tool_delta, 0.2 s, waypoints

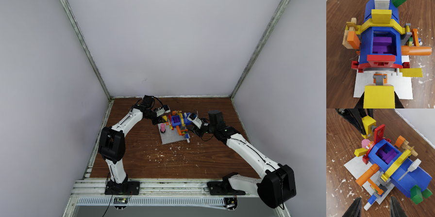R 162 705 438, -62 60 50, 56 -11 82, 41. L -9 742 517, 68 72 17, 25 -1 -97, 28. Camera 910, -1 77 64, 100 2 0

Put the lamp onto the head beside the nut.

R500500500500500500501 L504500497500501501487
